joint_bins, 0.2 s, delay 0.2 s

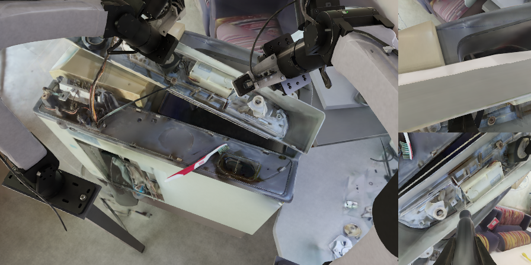R joints 29 102 88 -51 -15 -111, 349 -58 174, 21 44 -87, 54 69 48, 24. L joints -20 93 63 -30 -2 -5, 377 184 113, 48 -12 -87, -26 -97 -1, 0. Camera -76 -77 705, 42 16 -89, 36 -93 0

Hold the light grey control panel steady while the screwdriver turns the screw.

128 127 127 130 129 128 0 128 128 129 127 127 128 2
